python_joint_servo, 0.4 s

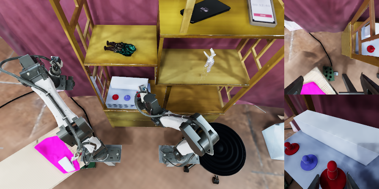R joints 40 82 29 26 7 9, 319 16 111, 76 47 -44, 49 -87 -9, 40. L joints 40 89 111 -89 19 37, 275 381 311, 49 -1 -87, -1 -100 0, 92. Camera -163 -16 983, 49 1 -87, 2 -100 -1
right.servo_j([0.692, 1.434, 0.511, 0.455, 0.129, 0.160])
right.gripper.move(0.040)
left.servo_j([0.706, 1.556, 1.934, -1.550, 0.339, 0.645])
left.gripper.move(0.092)

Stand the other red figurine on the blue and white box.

right.servo_j([0.682, 1.499, 0.496, 0.502, 0.134, 0.143])
right.gripper.move(0.037)
